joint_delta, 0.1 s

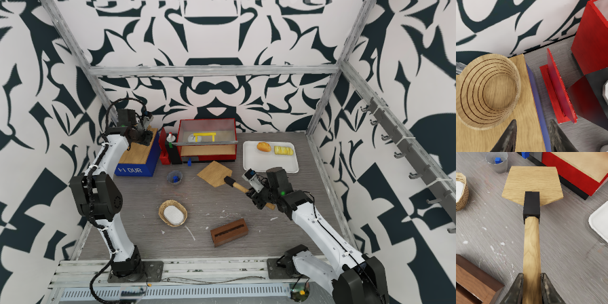R joints 20 59 42 -31 -21 -19, 253 -145 154, 46 55 -70, 75 -66 -3, 19. L joints 4 113 105 -40 4 23, 538 327 203, 68 -3 -74, -27 -94 -21, 34. Camera -120 -47 884, 63 -1 -78, -2 -100 0

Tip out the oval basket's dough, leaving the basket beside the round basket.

R458542489547396415481 L463419403554405451501
